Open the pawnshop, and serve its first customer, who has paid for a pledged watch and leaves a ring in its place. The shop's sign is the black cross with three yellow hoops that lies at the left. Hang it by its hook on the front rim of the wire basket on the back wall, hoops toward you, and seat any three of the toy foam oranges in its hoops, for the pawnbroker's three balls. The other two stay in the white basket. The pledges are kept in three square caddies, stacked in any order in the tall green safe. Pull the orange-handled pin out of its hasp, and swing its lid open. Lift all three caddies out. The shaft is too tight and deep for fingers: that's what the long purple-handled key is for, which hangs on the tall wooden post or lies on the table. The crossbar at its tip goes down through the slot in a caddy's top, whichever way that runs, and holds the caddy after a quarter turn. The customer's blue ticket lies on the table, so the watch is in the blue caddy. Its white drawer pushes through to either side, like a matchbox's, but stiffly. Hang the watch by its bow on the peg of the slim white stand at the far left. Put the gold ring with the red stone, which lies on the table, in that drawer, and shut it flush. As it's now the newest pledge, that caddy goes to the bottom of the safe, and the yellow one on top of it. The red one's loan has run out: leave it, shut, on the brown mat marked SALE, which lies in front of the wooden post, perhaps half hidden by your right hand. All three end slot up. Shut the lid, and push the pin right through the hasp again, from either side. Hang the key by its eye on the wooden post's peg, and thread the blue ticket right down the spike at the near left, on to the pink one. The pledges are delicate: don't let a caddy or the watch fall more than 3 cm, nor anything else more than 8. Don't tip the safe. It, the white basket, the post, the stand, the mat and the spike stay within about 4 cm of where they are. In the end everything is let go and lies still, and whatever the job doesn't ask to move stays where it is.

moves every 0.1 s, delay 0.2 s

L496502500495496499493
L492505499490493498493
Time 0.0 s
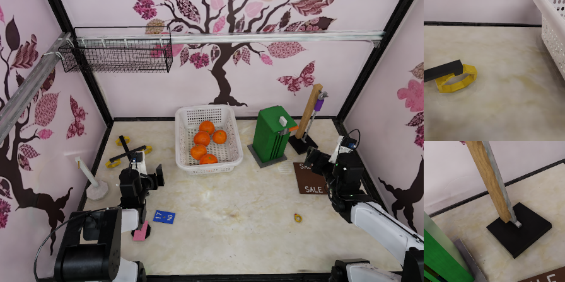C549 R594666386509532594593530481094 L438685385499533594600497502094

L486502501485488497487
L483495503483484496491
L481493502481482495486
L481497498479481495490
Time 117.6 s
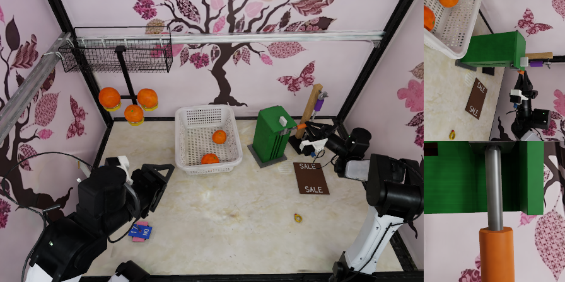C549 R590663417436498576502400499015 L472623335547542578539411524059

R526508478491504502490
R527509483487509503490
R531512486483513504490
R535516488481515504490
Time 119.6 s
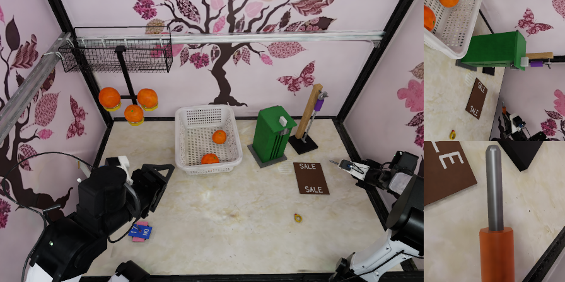C549 R630694385480567572541439568015 L472623335547542578539411524059

R495512453482505505490
R492512450480504506490
R491510454482503506490
R489509451481504506490
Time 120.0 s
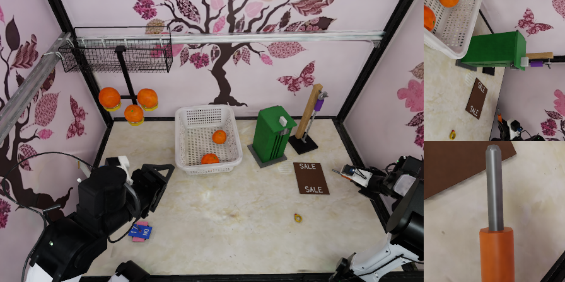C549 R632697375482577561548453574015 L472623335547542578539411524059

R487507448480504506490
R487504452483503506490
R484504448481502507490
R480504445480502509490
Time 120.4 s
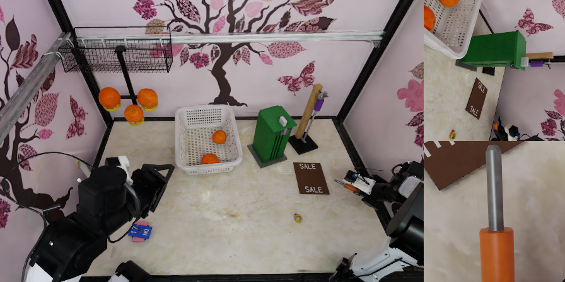C549 R632699364482585549554467577015 L472623335547542578539411524059

R479503447481501509490
R477503445480501509490
R476504446481501509490
R477504453483501508490
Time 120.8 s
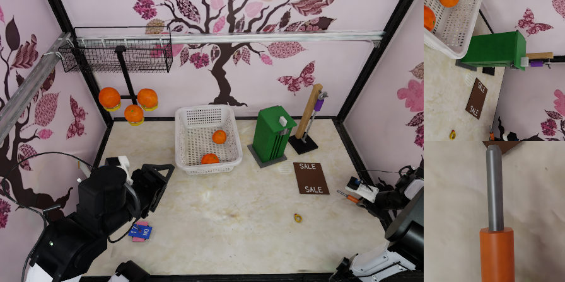C549 R630700353480591536558482579015 L472623335547542578539411524059

R481511463488500507490
R485515474492499505490
R488517479494499504490
R490516485496499503490
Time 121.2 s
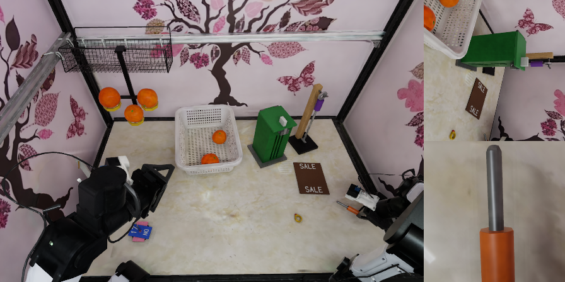C549 R627703344477594525560494579015 L472623335547542578539411524059

R491515488497499503490
R491514489498499504490
R491513489498499504490
R491512490498499504490
